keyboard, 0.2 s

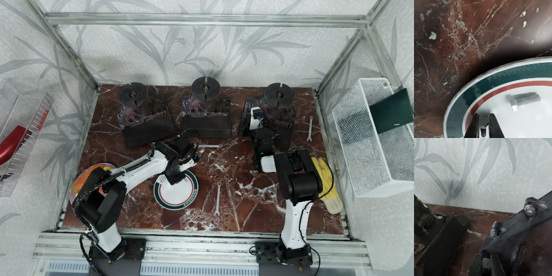R 179 834 506, -15 14 98, 99 -1 16, 10. L -143 908 254, -2 100 1, 53 2 -85, 10. Camera 927, -1 90 43, 100 1 0

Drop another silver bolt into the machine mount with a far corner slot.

R> f2 w1 x10 L> x10
